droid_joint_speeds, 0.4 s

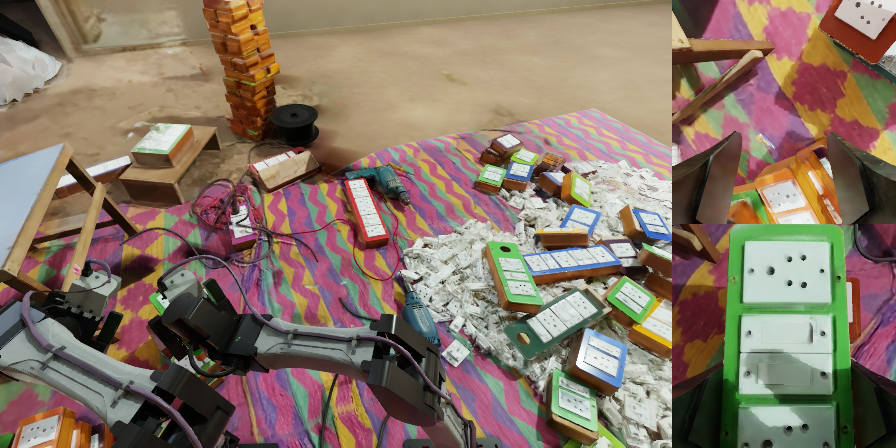R joints 73 116 96 -7 23 13, 226 305 186, 61 67 -42, 73 -68 -2, 81. L joints 67 74 78 -67 31 81, 164 476 233, 62 18 -76, -23 -89 -39, 69. Camera -112 1 816, 70 0 -72, -2 -100 -2

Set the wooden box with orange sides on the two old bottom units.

[-0.01, 0.20, 0.22, -0.09, -0.01, 0.00, 0.25, 0.01, 0.00, 0.00, 0.00, 0.01, 0.01, 0.20]
